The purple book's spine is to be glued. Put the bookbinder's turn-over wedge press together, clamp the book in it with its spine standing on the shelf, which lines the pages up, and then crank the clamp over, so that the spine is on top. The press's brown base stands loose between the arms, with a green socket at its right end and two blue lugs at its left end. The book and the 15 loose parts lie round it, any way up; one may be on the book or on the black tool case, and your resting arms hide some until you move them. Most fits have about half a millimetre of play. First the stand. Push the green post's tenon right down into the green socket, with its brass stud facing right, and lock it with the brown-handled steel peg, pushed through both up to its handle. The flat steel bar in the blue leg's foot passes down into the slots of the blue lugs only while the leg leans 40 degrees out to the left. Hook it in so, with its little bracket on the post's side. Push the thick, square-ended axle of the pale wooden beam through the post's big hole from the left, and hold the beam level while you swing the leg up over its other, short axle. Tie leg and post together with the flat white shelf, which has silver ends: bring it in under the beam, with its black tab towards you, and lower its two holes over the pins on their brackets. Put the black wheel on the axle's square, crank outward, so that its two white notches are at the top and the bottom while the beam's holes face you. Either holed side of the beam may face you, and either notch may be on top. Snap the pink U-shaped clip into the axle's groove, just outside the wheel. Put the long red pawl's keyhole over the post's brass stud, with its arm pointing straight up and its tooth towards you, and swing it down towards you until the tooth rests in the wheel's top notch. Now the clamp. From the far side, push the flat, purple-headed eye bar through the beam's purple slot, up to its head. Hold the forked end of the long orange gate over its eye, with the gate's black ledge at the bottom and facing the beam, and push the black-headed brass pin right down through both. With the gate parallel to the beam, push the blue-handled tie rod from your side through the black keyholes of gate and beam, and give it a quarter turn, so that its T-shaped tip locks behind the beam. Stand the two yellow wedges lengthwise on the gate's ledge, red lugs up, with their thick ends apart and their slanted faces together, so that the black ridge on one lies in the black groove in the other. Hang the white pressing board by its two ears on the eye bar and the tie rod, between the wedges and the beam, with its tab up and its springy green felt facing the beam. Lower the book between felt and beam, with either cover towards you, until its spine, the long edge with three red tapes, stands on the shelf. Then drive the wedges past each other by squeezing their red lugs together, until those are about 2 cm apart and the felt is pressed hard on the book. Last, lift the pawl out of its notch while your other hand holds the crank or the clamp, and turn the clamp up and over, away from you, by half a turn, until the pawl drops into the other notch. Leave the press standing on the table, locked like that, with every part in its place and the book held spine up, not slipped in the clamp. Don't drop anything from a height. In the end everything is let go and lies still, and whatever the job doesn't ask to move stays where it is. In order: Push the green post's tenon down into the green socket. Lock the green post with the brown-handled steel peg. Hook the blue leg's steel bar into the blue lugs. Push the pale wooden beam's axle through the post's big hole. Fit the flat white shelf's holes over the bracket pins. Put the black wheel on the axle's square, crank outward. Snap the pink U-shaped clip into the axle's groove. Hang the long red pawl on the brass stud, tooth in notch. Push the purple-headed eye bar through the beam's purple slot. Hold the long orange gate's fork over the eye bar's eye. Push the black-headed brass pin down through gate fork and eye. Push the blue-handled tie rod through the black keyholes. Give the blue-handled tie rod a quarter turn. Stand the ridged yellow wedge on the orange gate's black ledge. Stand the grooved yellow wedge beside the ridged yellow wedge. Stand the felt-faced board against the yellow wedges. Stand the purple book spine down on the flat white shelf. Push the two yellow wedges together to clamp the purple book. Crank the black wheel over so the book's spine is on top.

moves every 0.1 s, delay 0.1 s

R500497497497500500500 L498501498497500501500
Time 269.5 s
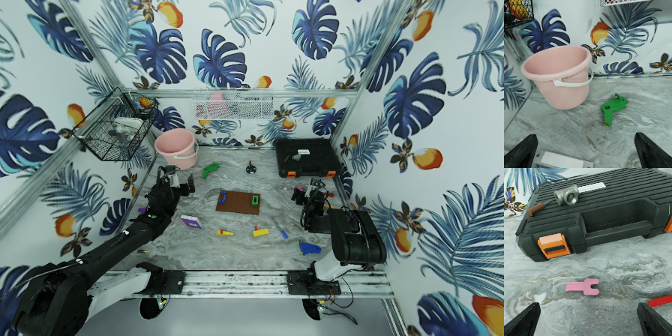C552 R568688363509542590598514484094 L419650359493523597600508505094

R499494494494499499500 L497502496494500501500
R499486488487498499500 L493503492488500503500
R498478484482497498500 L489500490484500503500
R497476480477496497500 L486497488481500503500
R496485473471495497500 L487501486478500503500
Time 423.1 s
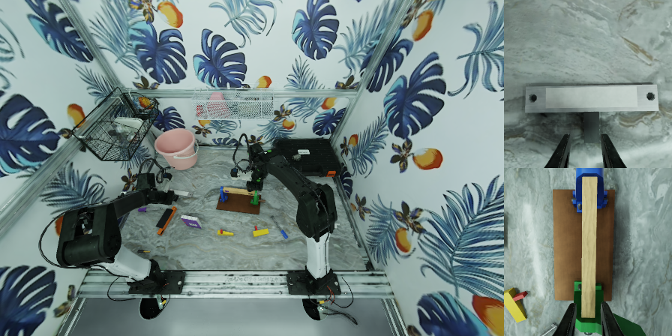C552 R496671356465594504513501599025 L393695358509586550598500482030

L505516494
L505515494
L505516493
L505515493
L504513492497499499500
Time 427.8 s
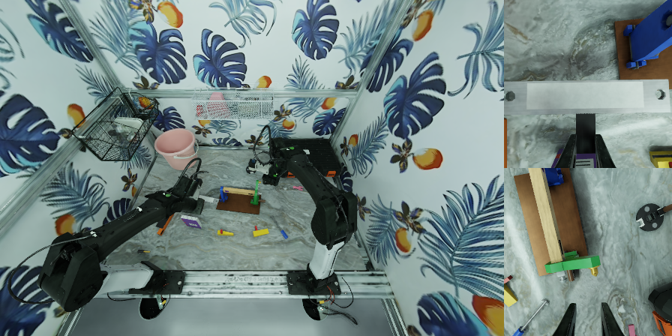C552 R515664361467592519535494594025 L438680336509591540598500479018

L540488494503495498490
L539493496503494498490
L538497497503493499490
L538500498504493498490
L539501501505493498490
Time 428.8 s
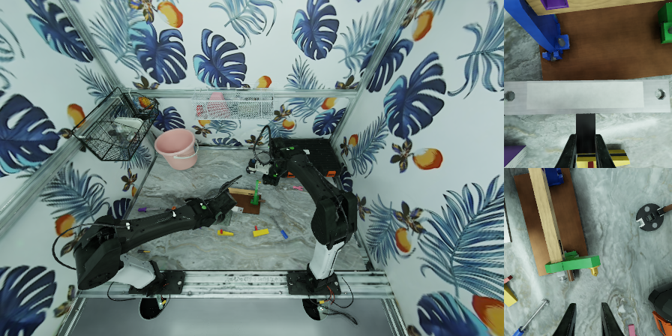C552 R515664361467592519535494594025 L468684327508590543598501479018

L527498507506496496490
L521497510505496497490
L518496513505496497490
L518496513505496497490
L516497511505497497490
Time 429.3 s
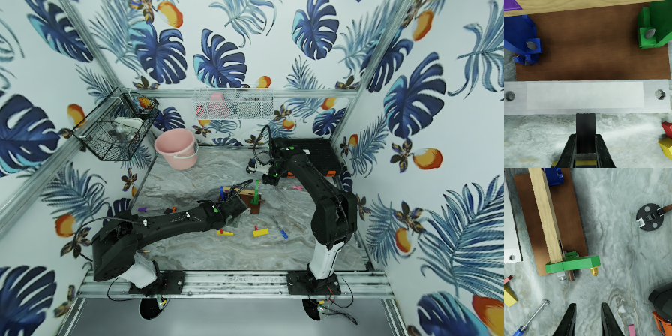C552 R515664361467592519535494594025 L476687327509589545598500480018

L511497513504497498490
L508496515504497498490
L506496518504497498490
L506496518504498498490
L505496519504498498490
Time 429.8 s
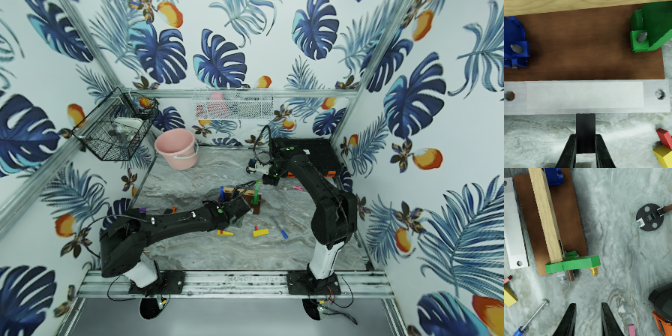C552 R515664361467592519535494594025 L478689328509589545598500480018

L504495517504498498490
L503494515503498498490
L503493512503499499490
L503494512503499499490
L503494511503499499490
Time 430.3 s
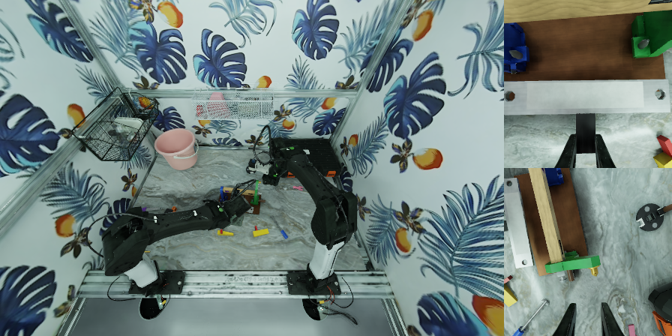C552 R515664361467592519535494594025 L478689330510588546598499481018

L503494511503499499490
L502495510503499499490
L501496507
L500498504
hold
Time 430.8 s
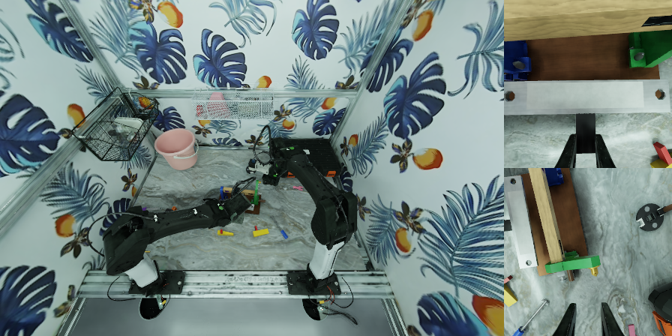C552 R515664361467592519535494594025 L479688332510587548598498482018

hold
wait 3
L500500502
L500500505
L501500507
L501500508
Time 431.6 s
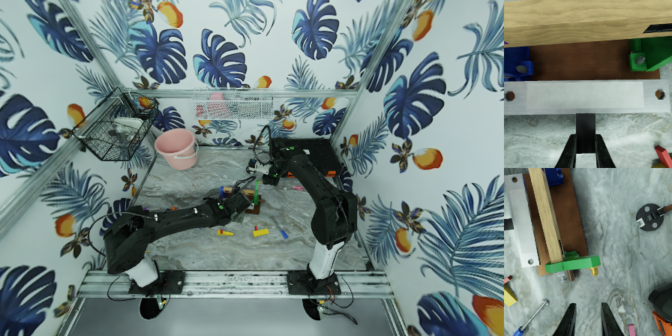C552 R515664361467592519535494594025 L479687334510587549598499482018

L502500508
L502500507
L501500505
L500500502
L500501500
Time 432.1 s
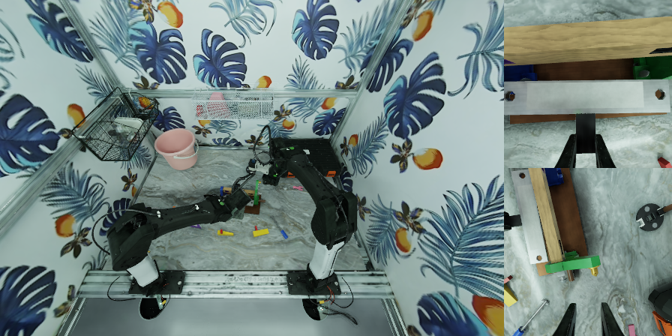C552 R515664361467592519535494594025 L479687337509587549598500483018

L500501499
L500501500
L500501501
L501501502
L503501502498499499490
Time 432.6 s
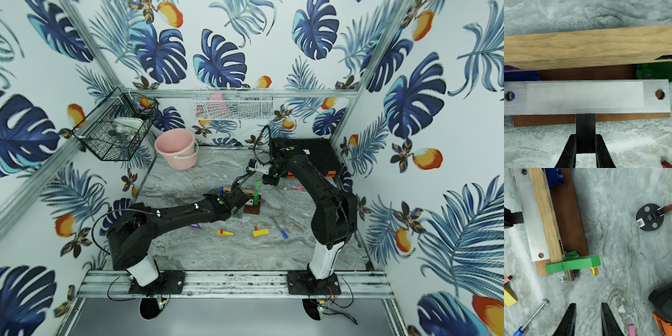C552 R515664361467592519535494594025 L478687339508586550599500483018

L505501503
L505501503498498499490
L503502502497497499490
L501503502497496499490
L501503501497496500490
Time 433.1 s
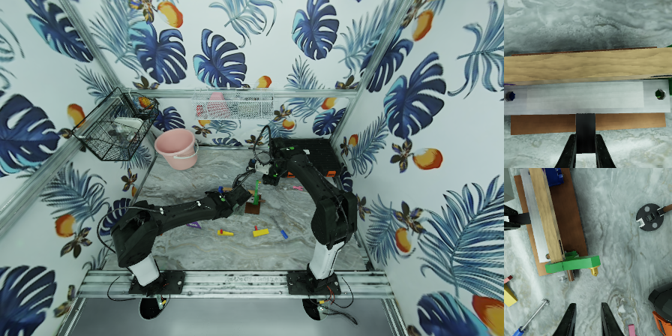C552 R515664361467592519535494594025 L480686342509586550599499485018

L500504500497496500490
L499505498498497500490
L498506497
L497506497
L497506497
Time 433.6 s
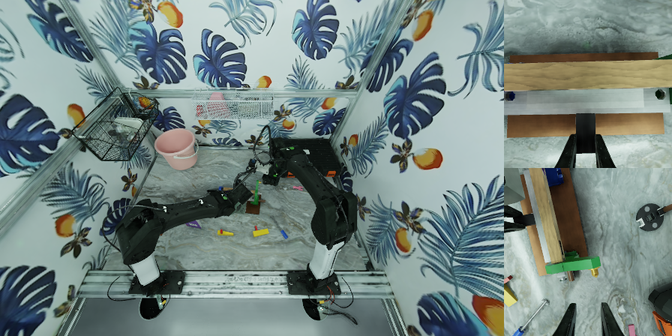C552 R515664361467592519535494594025 L480687343508586550599499487018

L498505497
L498505497
L498505497
L498505497
L498504497
L498504497
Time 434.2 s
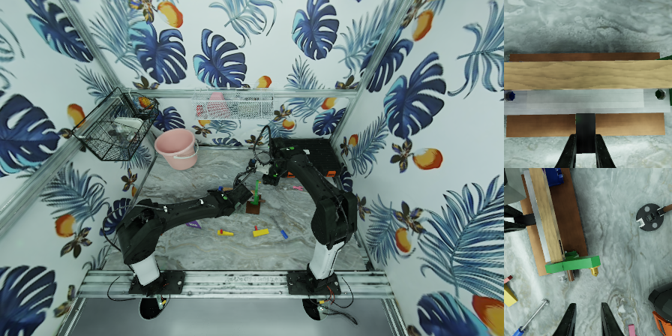C552 R515664361467592519535494594025 L480687343508586550599498488018

L498504497
L498504497
L499502498
hold
hold
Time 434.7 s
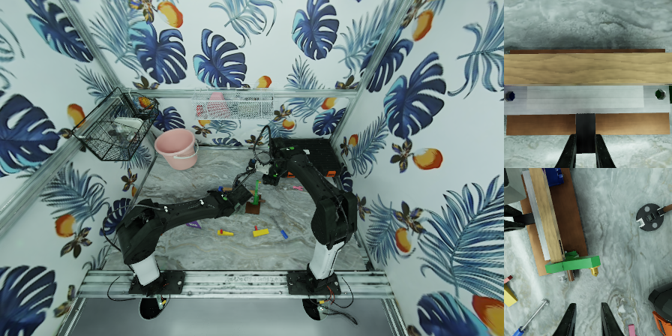C552 R515664361467592519535494594025 L480688342507587549599499488018

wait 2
L500500499499501500490
hold
L500502499
L500502499
L500503499
L500503499
L500503500
L501503500
L501503500
L501504500
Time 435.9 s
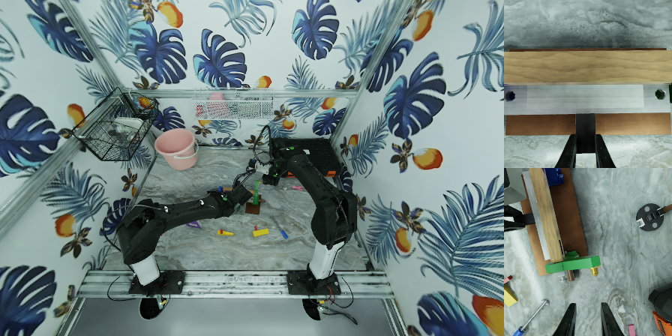C552 R515664361467592519535494594025 L480689342507587549599499488018

L500504500
L500505500
L500505500
L500506500
L500506500
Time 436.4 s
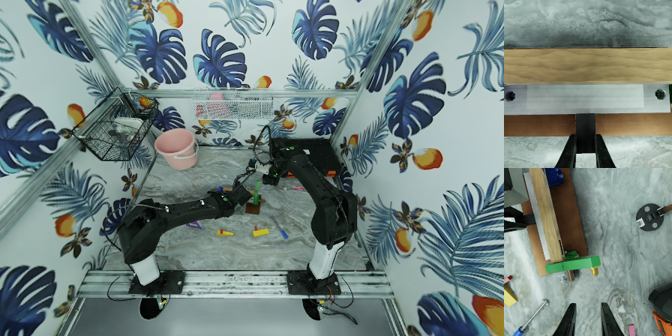C552 R515664361467592519535494594025 L479690342507587549599499488018

L501506500
L500507500
L500507500
L500507499
L499507499
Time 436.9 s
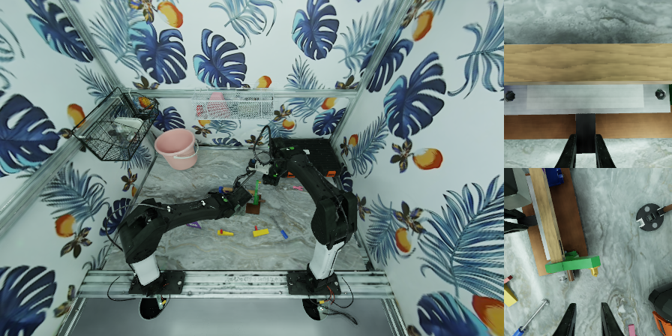C552 R515664361467592519535494594025 L480691342507587549599498488018

L499508499
L499507499
L498506499
L499504500
L499503500
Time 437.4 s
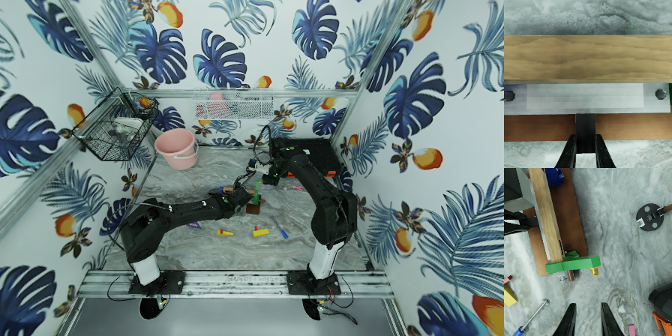C552 R515664361467592519535494594025 L480692342508587549599498488018

L499503500
L499502500
L499502500
hold
hold
hold
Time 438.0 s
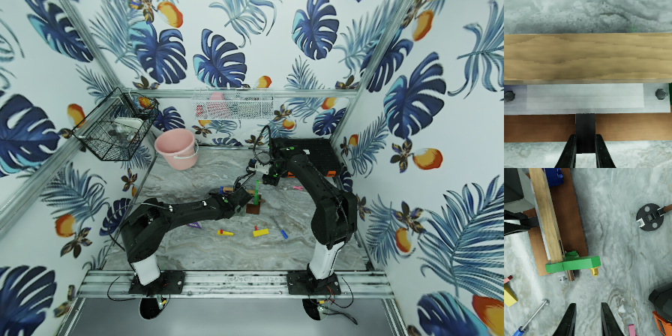C552 R515664361467592519535494594025 L480693342507587549599499488018

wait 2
L499501499499500500519
L499500499499500500519
L499500499500500500517
hold
L500500498
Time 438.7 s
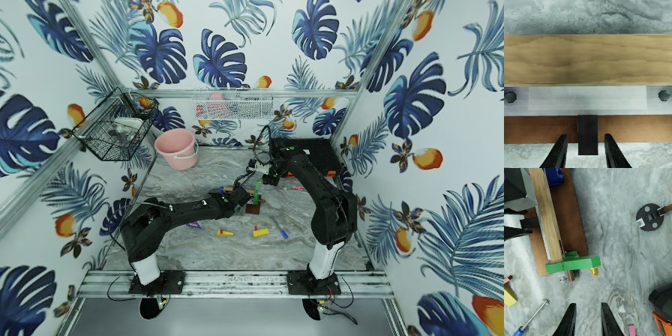C552 R515664361467592519535494594025 L479693342507587548599498488036

hold
hold
L501498499
L502498500
L502498500
L501497500
L501498501
L501498501
L501498501
L501498501
L501498501
L501498501
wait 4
R500504509501503504500 L500496498
R500507519502506507500 L501493496
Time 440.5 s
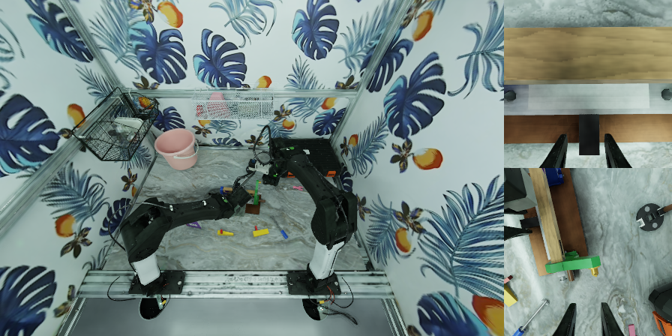C552 R514664361466592518535494594025 L479694342507587548599499488036

R497514530503508509500 L501491495
R495520539503509510500 L500488493
R491526544503508510500 L498485493
R489527546503507510500 L497483492
R491516538504506508500 L497486494
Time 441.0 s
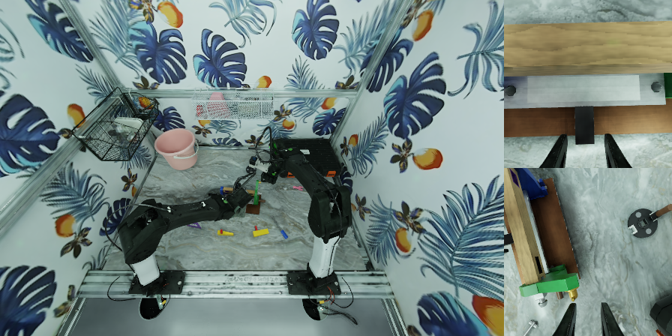C552 R512673371460589521542498591025 L480691340508587548599498486036

R490511541506506509500 L496484492
R489508545508506509500 L496482491
R489511549508507510500 L496478490
R489517550506507510500 L497481494
R490518549505507510500 L498486498
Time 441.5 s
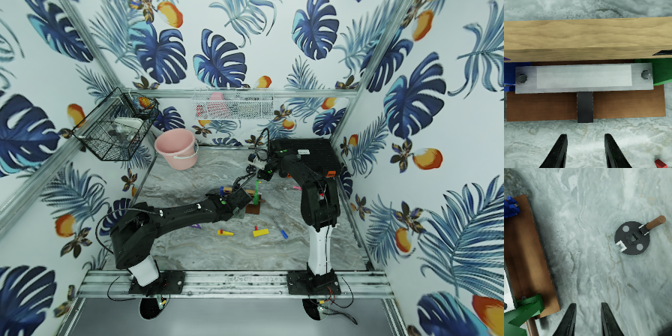C552 R508681383454585525547499588025 L479687336508587548599499486036

R492510540505506508500 L498491501
R492508539506506508504 L499492502
R492506538506506508500 L500492502
R493505537506505507500 L500491502
R494506534505505506513 L501492502
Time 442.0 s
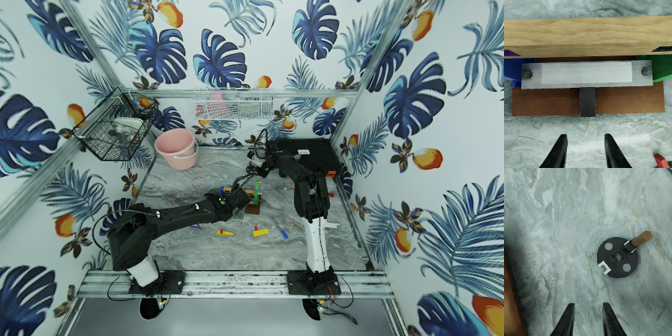C552 R504688394449581530551500586028 L479686336507588548599499487036

R496505530504504505513 L501494502
R496503529504504505507 L501496501
R498502525504504505500
R498500521503503504519
R499498520503503503519
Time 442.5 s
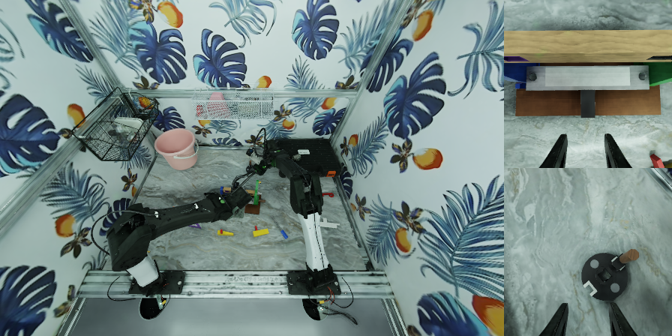C552 R502690400447578532553501585049 L479684337507587549599499488036

R498496520503503503511
R498497516502502502521
R498498514500502502521
R499500512500502501511
R501502508
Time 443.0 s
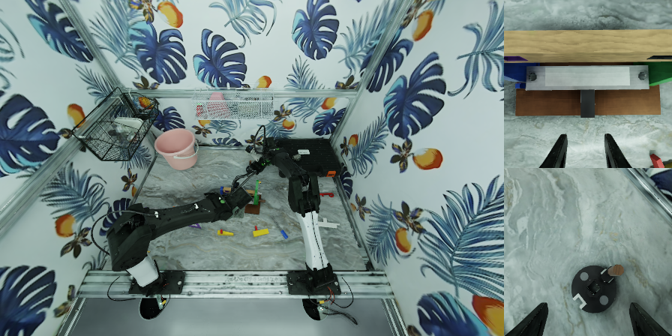C552 R500688406446576536554499584079 L479684337507587549599499488036

R502503505
R503504505
R503503506
R503503506
R502503505
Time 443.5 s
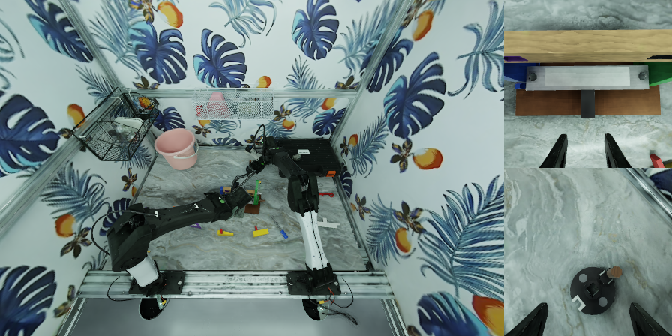C552 R500688406446576535555500584079 L479684337507587549599499488036

R501501504
R501499504
R501498504
R501498503
R501499502
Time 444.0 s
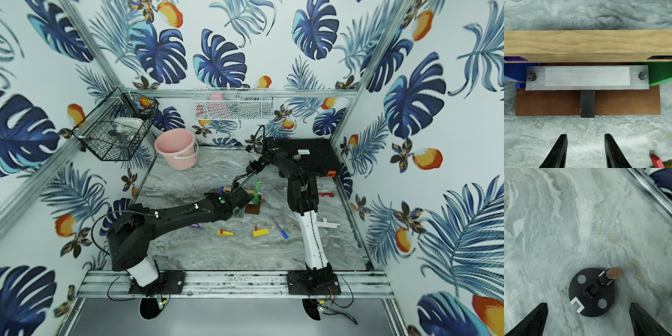C552 R500689406446576535555501583079 L479684337507587549599499488036

R501499502
R501499502
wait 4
R499504501
R498508501
R497516502
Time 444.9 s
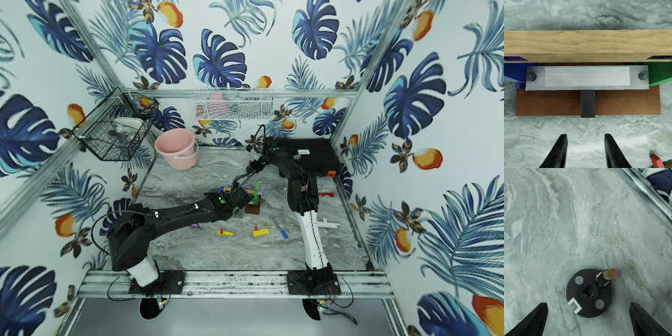C552 R501689407446576536555500583079 L479684337507587549599499488036

R496520503
R495522502
R496518501
R496513501
R497510501
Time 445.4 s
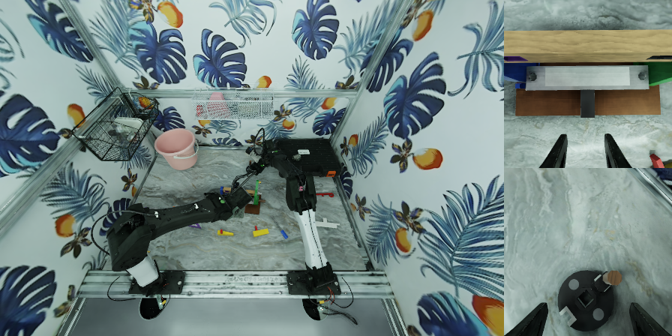C552 R500696409446576536556500583079 L479684337507587549599499488036

R497510501
R497509500
R497510499
R496509499
R496510499
